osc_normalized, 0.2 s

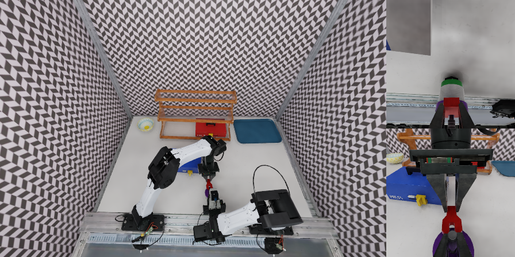R 125 -25 101, 96 11 -24, 12 -99 2, 12. L 198 -15 85, -34 -5 -94, 15 -99 0, 17. Camera -139 46 908, 64 3 -77, 3 -100 -1

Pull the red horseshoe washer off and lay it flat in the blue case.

[0.000, 0.000, 0.000, 0.000, 0.000, 0.000, 1.00, -0.003, -0.001, 0.000, 0.000, 0.000, 0.000, 0.96]
